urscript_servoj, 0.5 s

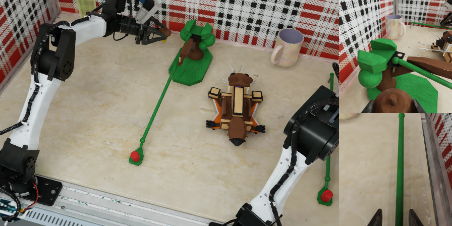R joints -31 113 61 9 -25 -20, 455 -495 54, 79 2 -61, 2 -100 -1, 31. L joints -8 145 121 -9 61 28, 589 78 137, 29 -92 -27, -95 -31 1, 45. Camera -397 -216 952, 62 17 -77, 27 -96 0
servoj([-0.5413, 1.9671, 1.0673, 0.1557, -0.4431, -0.3575]) # right
rq_move(171) # right
servoj([-0.1316, 2.5261, 2.1068, -0.1528, 1.0581, 0.4934]) # left
rq_move(134) # left

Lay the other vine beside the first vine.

servoj([-0.5199, 2.0300, 1.1116, 0.1960, -0.4037, -0.3187]) # right
rq_move(169) # right
rq_move(255) # left
